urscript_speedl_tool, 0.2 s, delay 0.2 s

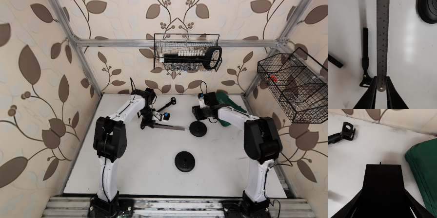R 233 733 569, -13 81 58, 97 -1 24, 68. L -68 703 453, 21 98 -3, -9 -1 -100, 19. Camera 802, 0 77 63, 100 0 0

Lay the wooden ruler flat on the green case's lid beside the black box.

speedl(in_tool([0.100, -0.003, -0.057, 0.00, 0.30, 0.01]), a=5) # right
rq_move(182) # right
speedl(in_tool([0.001, 0.001, 0.003, -0.01, 0.00, -0.02]), a=5) # left
rq_move(234) # left
